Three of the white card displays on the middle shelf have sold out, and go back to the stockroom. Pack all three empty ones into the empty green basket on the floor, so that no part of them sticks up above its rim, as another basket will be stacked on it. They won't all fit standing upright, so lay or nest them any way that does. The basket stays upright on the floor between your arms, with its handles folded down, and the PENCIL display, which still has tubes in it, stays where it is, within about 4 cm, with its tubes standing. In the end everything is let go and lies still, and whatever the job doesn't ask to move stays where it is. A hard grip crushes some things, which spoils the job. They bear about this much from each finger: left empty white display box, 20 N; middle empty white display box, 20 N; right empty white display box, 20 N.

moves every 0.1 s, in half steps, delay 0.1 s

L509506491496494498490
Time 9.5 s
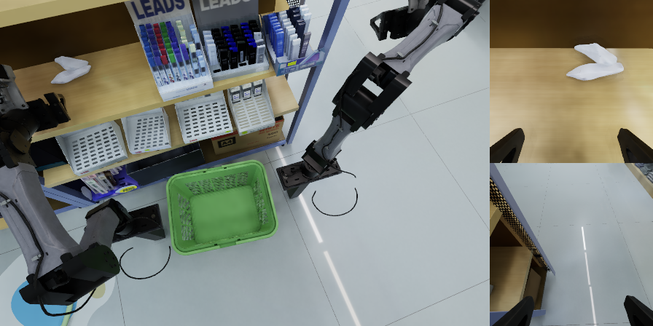C569 R597632413475554581596499530092 L376633343476553582596499528092

L519512480493490496490
L542518474491490496484
L561518466491492496489
L569516458495494497485
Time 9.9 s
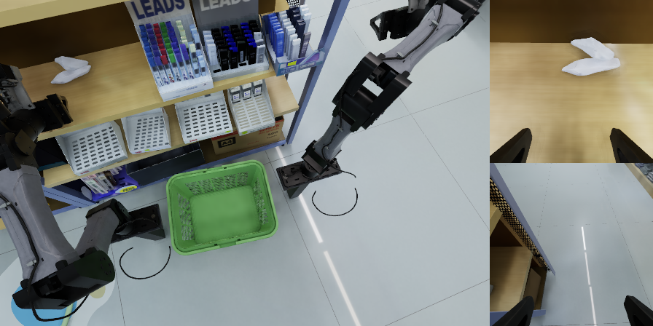C569 R597632413475554581596499530092 L380634342476555580596500529075

L564516456495494497490
L554522458494494495484
L548524461494494495489
L541526462495494496484
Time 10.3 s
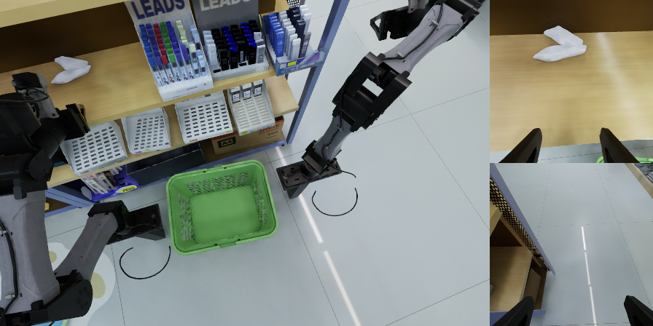C569 R597632413475554581596499530092 L394634338481555581597499523055

L539526466495494496489
L535528470500494496485
L532528476503494495490
L531536482507494495495
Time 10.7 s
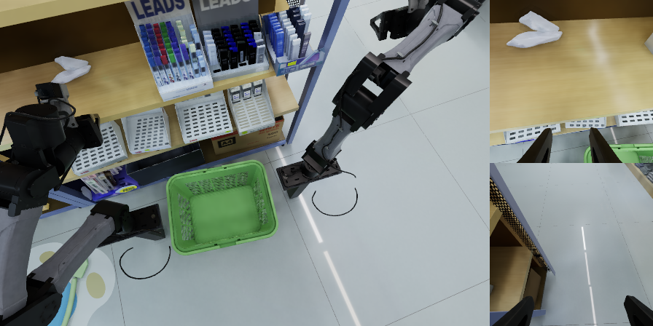C569 R597632413475554581596499530092 L405638334488556582599497516035

L533538487510496494500
L534546499513498495500
L533546510516496495500
L532546520521494493500
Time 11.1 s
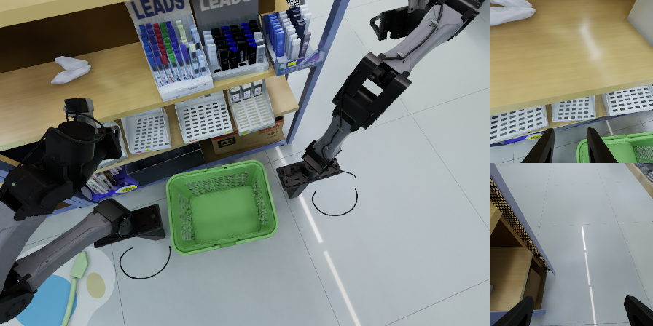C569 R597632413475554581596499530092 L414647332495556582600496509033

L533540527525494490500
L534538530528492489500
L537534534530492488500
L541534534530494488500
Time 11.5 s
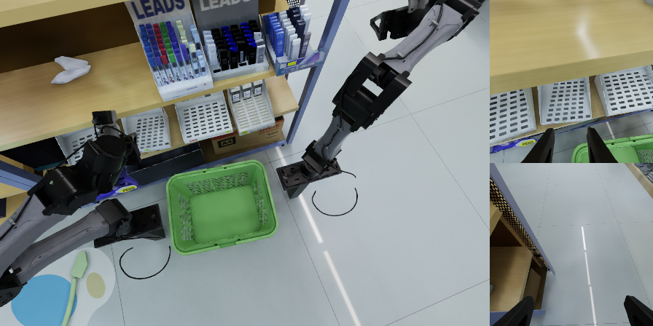C569 R597632413475554581596499530092 L420660334496553585600497507033

L541536535529494487500
L540536533526494488500
L541538531523496489500
L537534529523496489500
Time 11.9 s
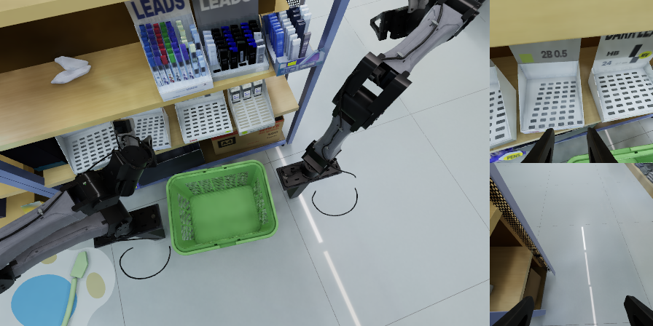C569 R597632413475554581596499530092 L426671337497546589600496506033

L533528527522496486500
L532522527520496486500
L530518526520498486500
L528516525518498486500
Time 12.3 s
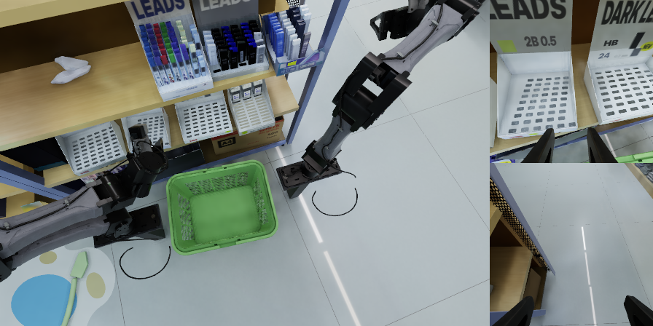C569 R597632413475554581596499530092 L430681340497543590600495505033

L526516524517500488500
L523512525516500490500
L522512524516502490500
L514510527512502493500
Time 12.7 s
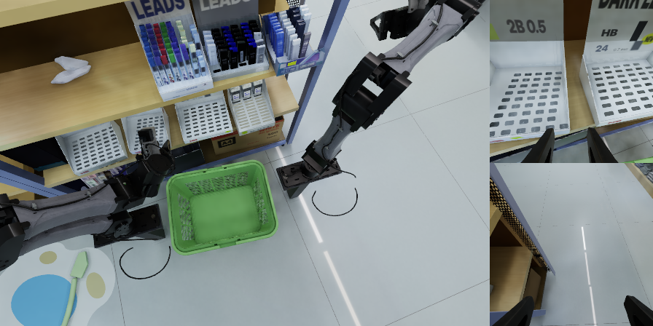C569 R597632413475554581596499530092 L433689343498541591600494505033

L511508528509502495500
L509498522509502495500
L507498521506504496500
L505498522505504498500
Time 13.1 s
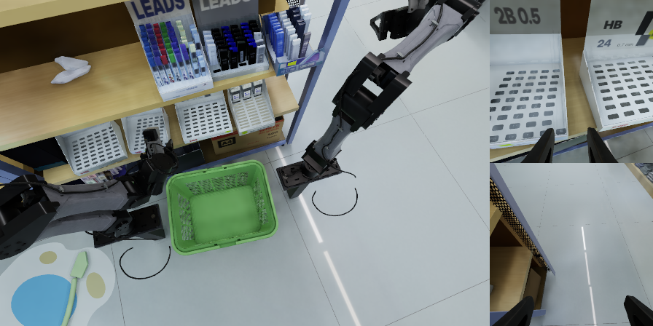C569 R597632413475554581596499530092 L434692346498540592600494505033

L500500518
L501500516
L501496516502504501500
L499500515
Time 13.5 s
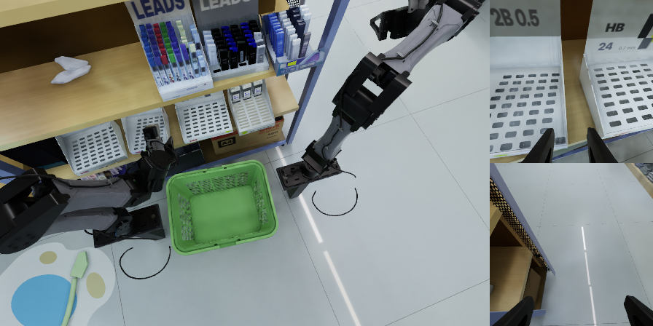C569 R597632413475554581596499530092 L433693348498539592600494505033

L499498515
L500494518502502501500
L501490516
L507490512
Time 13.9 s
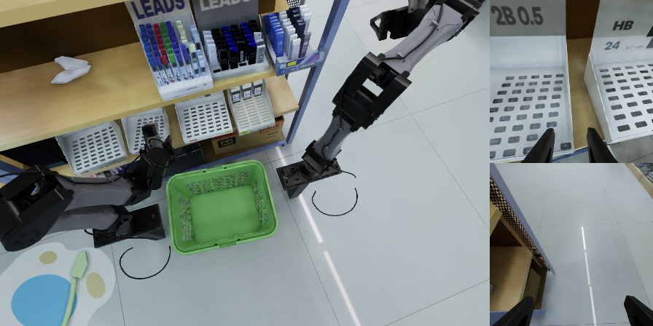C569 R597632413475554581596499530092 L431694350496540592600495506033

L511488510
L511488510
L511486510
L511486510
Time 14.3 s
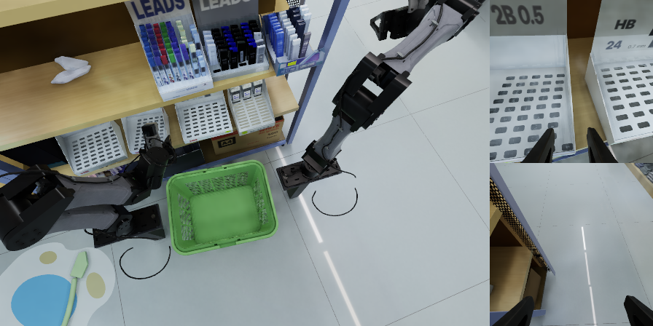C569 R597632413475554581596499530092 L431694350496540591600495506033

L509488509
L507488508
L505490507
L503494504
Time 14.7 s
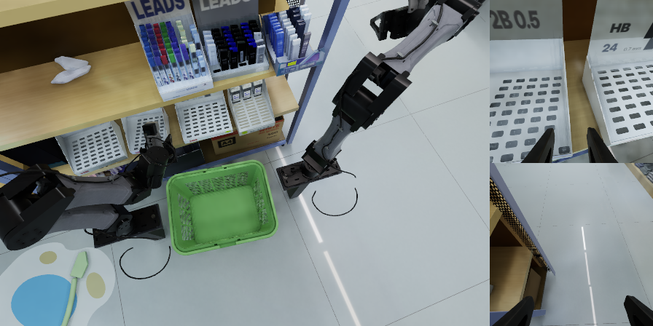C569 R597632413475554581596499530092 L432693351498539592600495505033

hold
hold
hold
L495504515497496501500
L492510530496490503500
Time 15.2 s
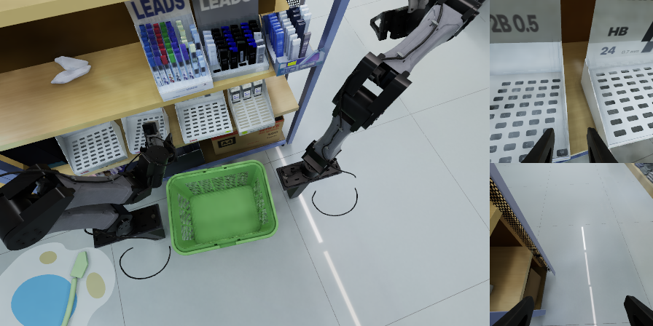C569 R597632413475554581596499530092 L432693351498539592600495505033

L491514540494488504500
L493514541494488504500
L493510537496490503500
L493512532496492503500
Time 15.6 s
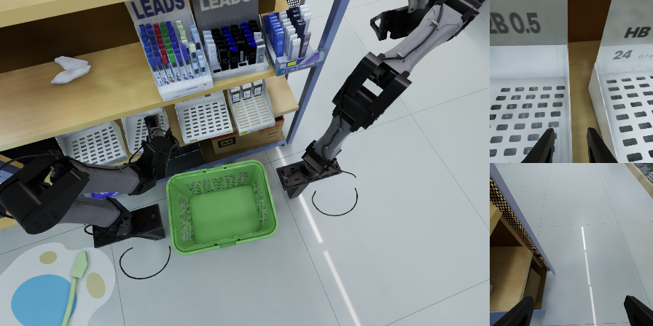C569 R597632413475554581596499530092 L431695358490541590599497512033

L496510518496494503500
L497508516
L497508516497496501500
L494512513
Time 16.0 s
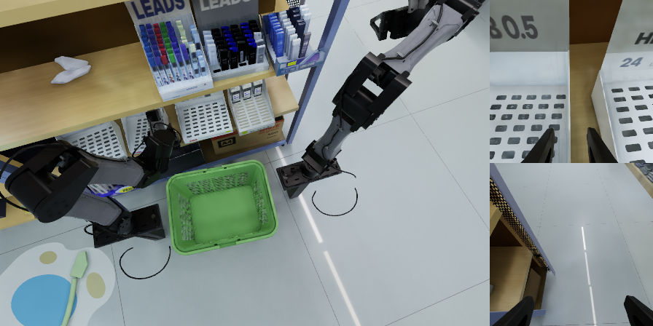C569 R597632413475554581596499530092 L430695362487542590599498515033

L496510513497496501490
L497508512497496501490
L497508512499496502495
L497508512497496501492
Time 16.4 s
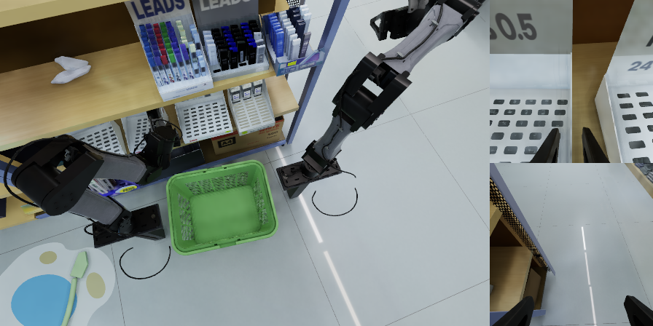C569 R597632413475554581596499530092 L430696364485543589598498518024

L495512511497496501492
L496508509
L496510503
L499506497
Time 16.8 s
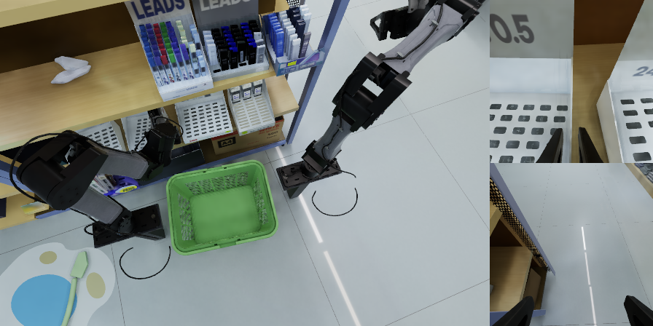C569 R597632413475554581596499530092 L429697366483543589598499519016

L499506497
L499506497
L499506497
L499506497
L499504497
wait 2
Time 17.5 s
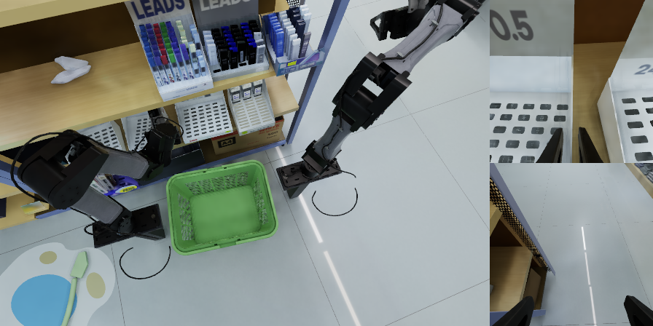C569 R597632413475554581596499530092 L429697366483544588598499519016

hold
L498502499499500502489
L498502499499500502489
hold
hold
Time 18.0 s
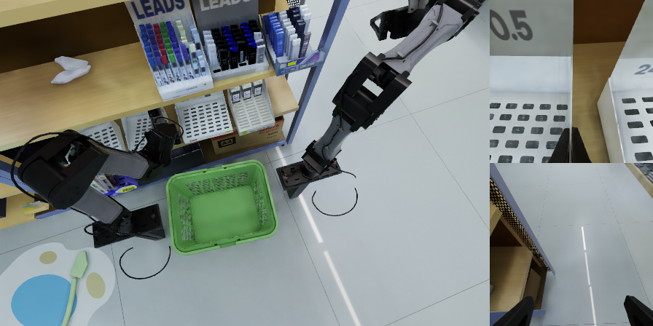C569 R597632413475554581596499530092 L429698366483544588598499519003

L497506496
L496508494496500503500
L495500491496500505500
L496494489494500504500
L495480491496500503500
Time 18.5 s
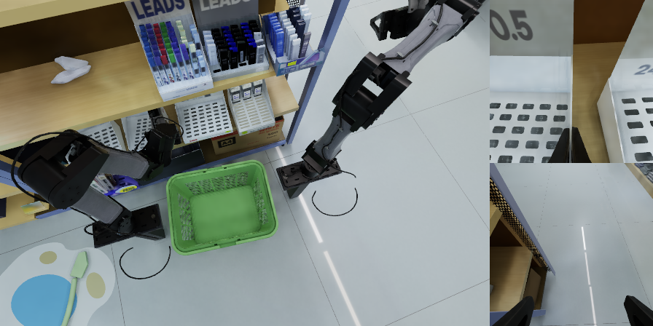C569 R597632413475554581596499530092 L429698366483544588598499519003

L497466492500500500500
L499468497
L502474501
L502484501
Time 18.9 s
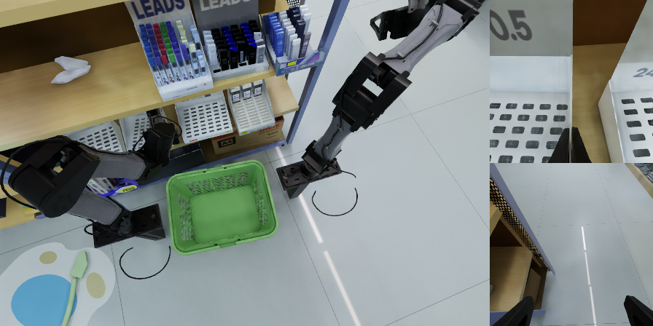C569 R597632413475554581596499530092 L428695365483544588598500519003

L502484501
L504482502
L503482504
L503482504
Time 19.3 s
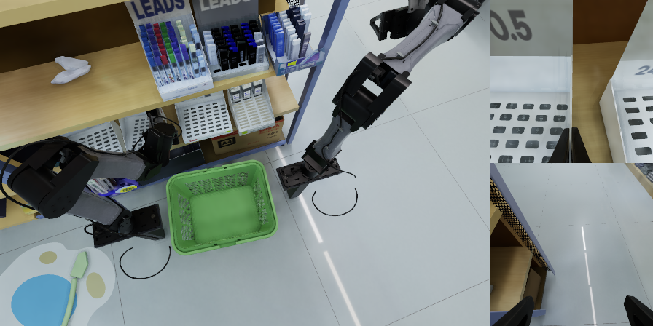C569 R597632413475554581596499530092 L428695365482545588598500519003

L504488502
L502494501
hold
hold
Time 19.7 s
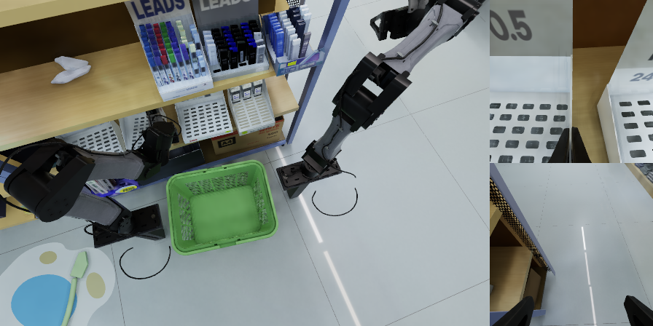C569 R597632413475554581596499530092 L428694365483544588598499519003

hold
hold
L505508480492502503500
L509516460484504505500
L517514444480510504500
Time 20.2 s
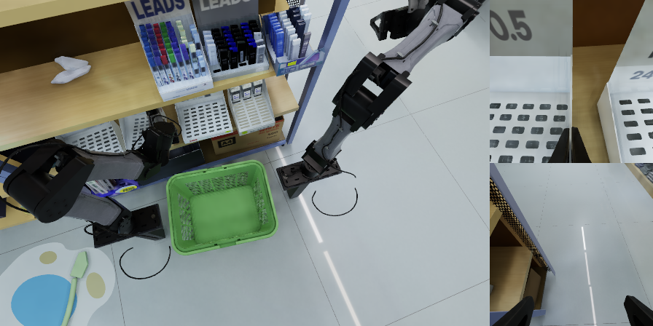C569 R597632413475554581596499530092 L429694364483545588598500519003

L515514434479510506500
L509516431478510505500
L504524428476510508500
L498530428473510509500
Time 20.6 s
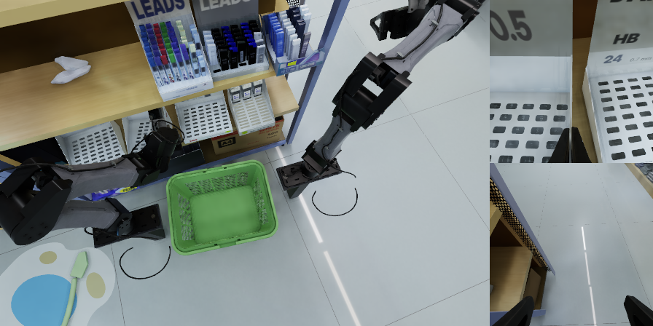C569 R597632413475554581596499530092 L435691357491549586599499511003

L496532427471512510500
L494530426471512510500
L494528426471512510500
L496526427468514511500
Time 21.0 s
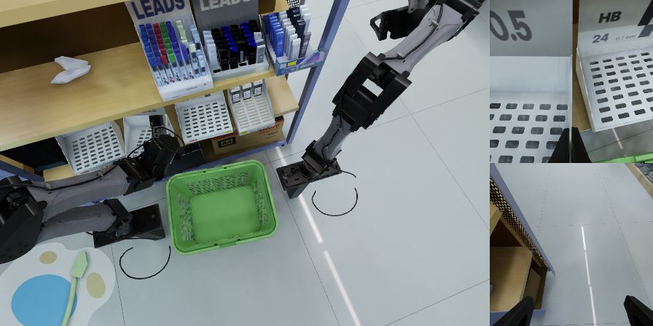C569 R597632413475554581596499530092 L437690348497557582600500504003

L497524429466514510500
L499518428466516510500
L501514425463518511500
L502512419462524515500
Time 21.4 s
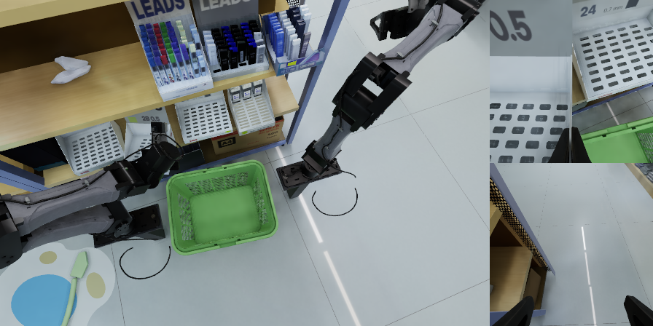C569 R597632413475554581596499530092 L439690338503566575600501495003

L503510417460526518500
L508512419464530523500
L515516425467532526500
L517532428472534531500
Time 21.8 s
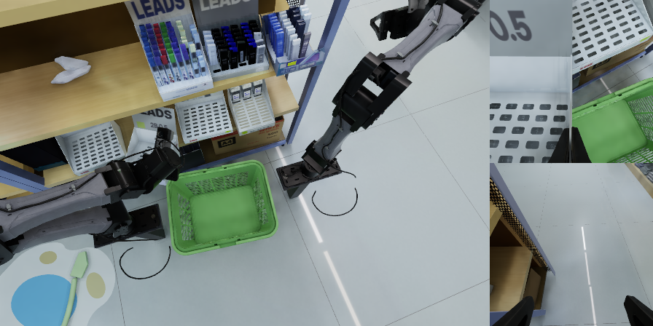C569 R597632413475554581596499530092 L443688328511576564598503479003

L517546433472534535500
L517564433473534542500
L516570435472534544500
L518568435472534544500
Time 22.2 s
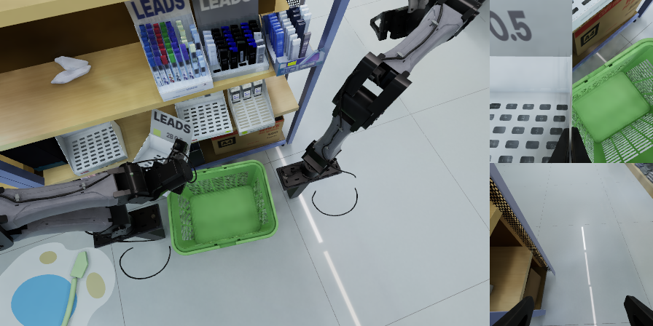C569 R597632413475554581596499530092 L449693318511585552591512460003

L516564439472534544500
L516562441471534546500
L513562442468534547500
L509564440467534549500
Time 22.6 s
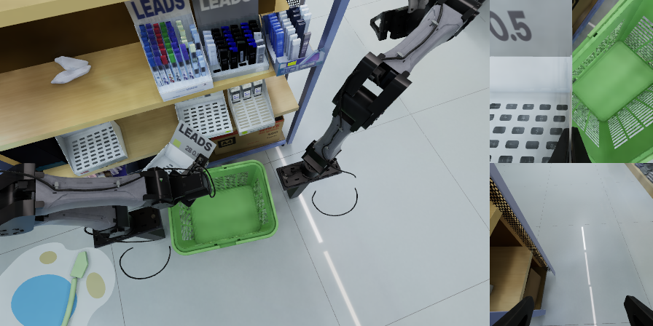C569 R597632413475554581596499530092 L456701310504592540580521444003

L507564441466536548500
L501568438466536546500
L496572436466536546500
L488578434465536545500
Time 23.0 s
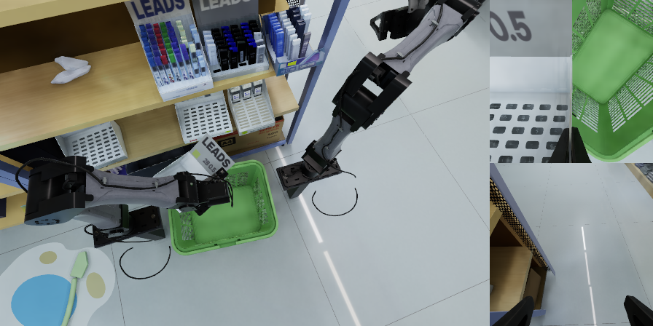C569 R597632413475554581596499530092 L464710303495596527566524429003

L485582435465536543500
L479586438467534540500
L478586440469534536500
L477588442469532532500
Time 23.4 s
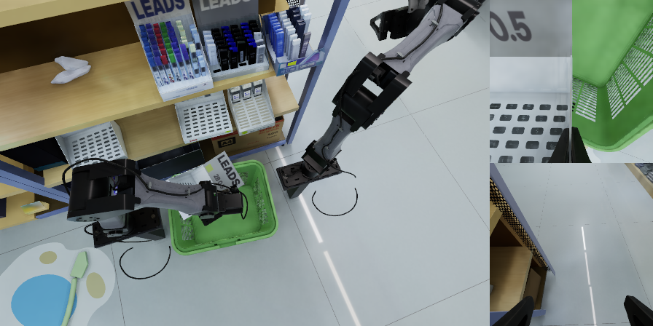C569 R597632413475554581596499530092 L466721294483597516549522416003

L478590445468530529500
L475594452469528527500
L469596458469526527500
L463598466471522528500
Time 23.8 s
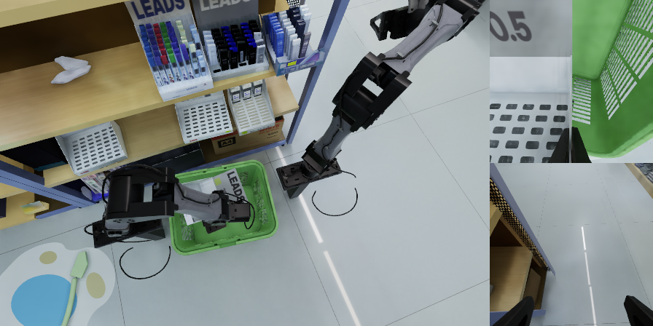C569 R597632413475554581596499530092 L468734288476597507535515408003

L459598471472520526500
L454596475472516524500
L448596479472514524500
L445592484477510524500
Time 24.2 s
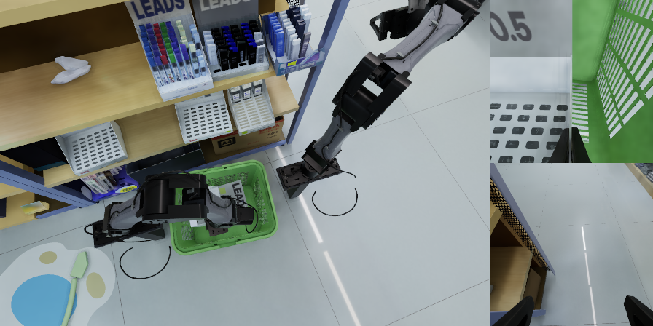C569 R597632413475554581596499530092 L468748285470595500525508404003

L444588486480506523500
L445580489482504523500
L444574491485502522500
L443566490488500521500
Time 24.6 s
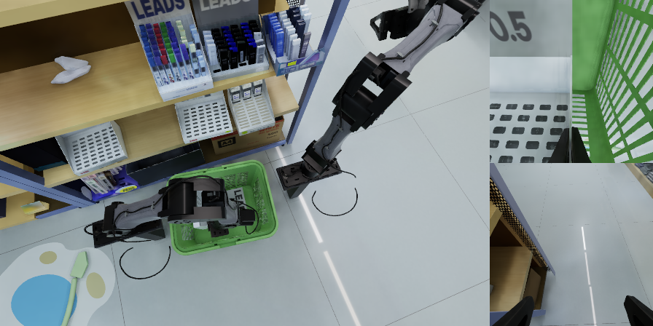C569 R597632413475554581596499530092 L467761284467594496521503402003

L440560491490500520500
L436552489492498521500
L436548491492498521500
L436534491491498522500
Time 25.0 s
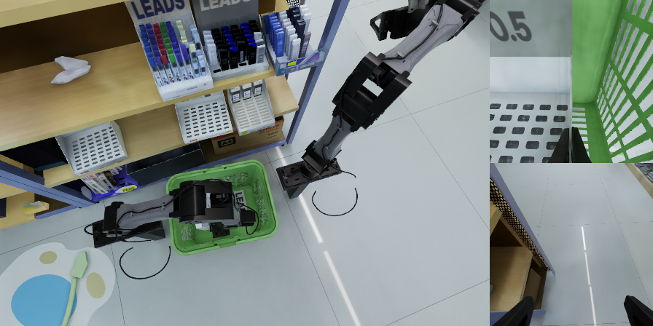C569 R597632413475554581596499530092 L468769284467594495520502402003

L436532491491498522500
L434530490491498522500
L431528491491498522500
L427528491490498524500
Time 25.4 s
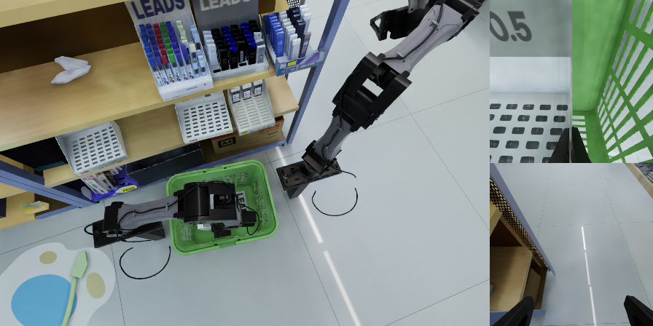C569 R597632413475554581596499530092 L469773284468595495520502402003

L427528489490498524500
L429526490491498522500
L427524489491498522500
L425524490490498524500
